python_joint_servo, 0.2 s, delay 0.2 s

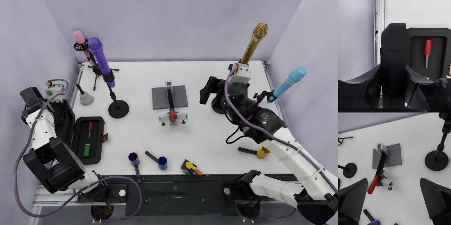R joints 37 61 69 -34 25 31, 289 -149 335, 91 16 -37, 4 -95 -31, 92. L joints 36 83 63 -36 13 31, 298 496 154, 58 14 -80, 5 -99 -13, 37. Camera -157 12 948, 51 1 -86, -1 -100 -1
right.servo_j([0.652, 1.063, 1.209, -0.592, 0.442, 0.546])
right.gripper.move(0.092)
left.servo_j([0.622, 1.449, 1.108, -0.625, 0.233, 0.535])
left.gripper.move(0.037)

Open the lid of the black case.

left.servo_j([0.695, 1.554, 1.223, -0.764, 0.388, 0.592])
left.gripper.move(0.000)
